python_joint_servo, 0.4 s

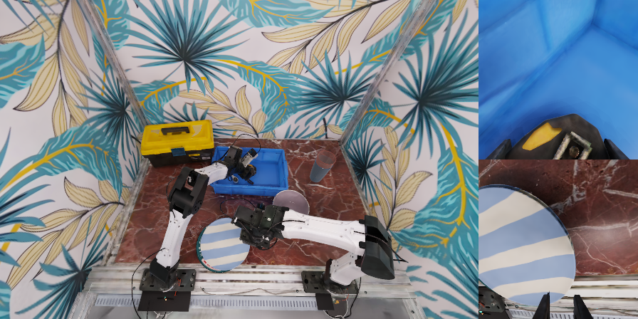R joints 70 91 71 -58 1 81, 118 0 117, 8 19 -98, -20 -96 -20, 22. L joints -27 134 95 -6 19 18, 508 -12 30, 45 -59 -67, -79 -61 1, 73. Camera -105 49 886, 62 -1 -79, 1 -100 1
right.servo_j([1.219, 1.586, 1.238, -1.006, 0.025, 1.422])
right.gripper.move(0.022)
left.servo_j([-0.468, 2.343, 1.657, -0.096, 0.324, 0.310])
left.gripper.move(0.073)

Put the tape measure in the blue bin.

right.servo_j([1.231, 1.601, 1.221, -1.011, -0.008, 1.435])
right.gripper.move(0.017)
left.servo_j([-0.473, 2.346, 1.622, -0.008, 0.366, 0.326])
left.gripper.move(0.032)
